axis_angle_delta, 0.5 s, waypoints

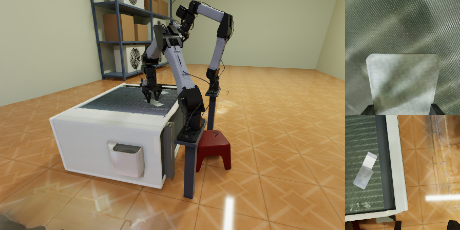R 279 -356 644, 47 0 -88, -2 -100 -1, 92. L 314 7 334, -1 -2 -100, -48 -87 2, 55. Camera -136 929 664, 31 -87 -39, -94 -33 0

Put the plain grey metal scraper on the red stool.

right position: 1.5 1.9 -3.2; rotation: 0.24 0.75 -0.61 4.9
left position: -0.5 0.2 3.2; rotation: 0.72 0.69 0.00 2.2; gripper: 4.4
